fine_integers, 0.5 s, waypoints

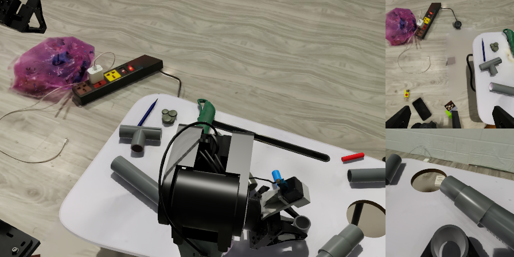R 278 -304 35, 40 -83 -40, -90 -44 2, 29. L 276 273 307, 50 -1 -87, 0 -100 2, 95. Camera -207 -337 817, 59 31 -75, 47 -88 0
27816,-30370,3536,18967,-11668,12238,2934,27578,27270,30746,30182,48,8112,9460

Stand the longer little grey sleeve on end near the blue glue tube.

27894,-30418,2628,18730,-11742,12665,0,27578,27270,30745,30181,49,8112,9460
